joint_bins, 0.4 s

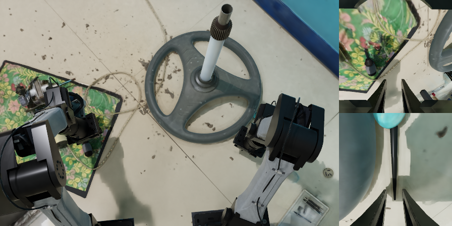R joints -27 134 43 2 0 9, 233 -300 13, 1 0 -100, -58 -82 -1, 33. L joints 11 120 56 -28 16 -3, 305 195 107, 0 -29 -96, 25 -93 28, 32. Camera 107 -25 1145, 23 -2 -97, -9 -100 0

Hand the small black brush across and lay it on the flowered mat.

128 127 128 127 128 128 88 109 107 109 121 209 125 93
